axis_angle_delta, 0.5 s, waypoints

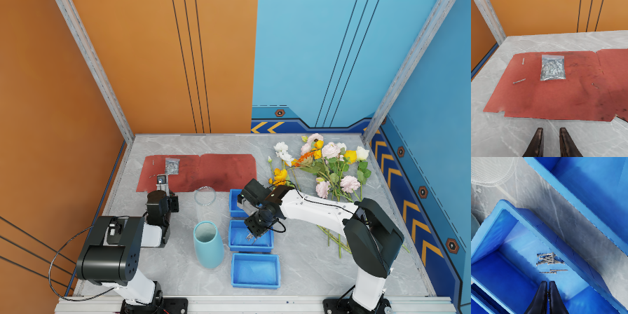R 240 -4 63, 5 24 -97, 64 -75 -16, 4. L 383 324 77, 90 14 -42, 12 -99 -9, 17. Camera -121 55 900, 63 1 -77, 0 -100 -1

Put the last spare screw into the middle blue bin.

right position: -0.7 0.2 -1.7; rotation: -0.51 0.86 -0.06 2.6; gripper: 0.0
left position: 0.0 0.0 0.0; gripper: 1.8
